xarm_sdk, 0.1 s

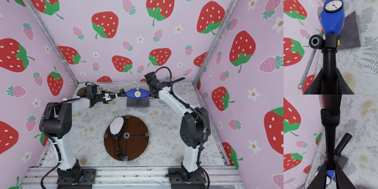R 488 -165 196, 67 -19 -72, -72 -39 -57, 18. L 515 156 102, 55 -70 -46, -72 -12 -68, 29. Camera -51 -57 802, 63 0 -77, -1 -100 0
right.set_servo_cartesian([488.3, -165.1, 195.6, -141.6, -23.4, -79.5])
right.set_gripper_position(160)
left.set_servo_cartesian([514.8, 155.7, 102.2, -124.3, -34.6, -120.7])
left.set_gripper_position(261)

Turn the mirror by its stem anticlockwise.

right.set_servo_cartesian([491.8, -164.6, 193.0, -140.1, -30.7, -70.7])
right.set_gripper_position(0)
left.set_servo_cartesian([515.8, 157.3, 104.2, -124.0, -34.2, -119.8])
left.set_gripper_position(0)
